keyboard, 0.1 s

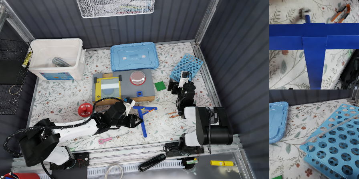R 243 829 489, 0 36 93, 100 8 -3, 93. L -1 843 252, 76 63 18, 64 -69 -33, 45. Camera 923, -2 89 46, 100 2 0

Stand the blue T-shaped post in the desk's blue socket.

L> d1 f2 x1
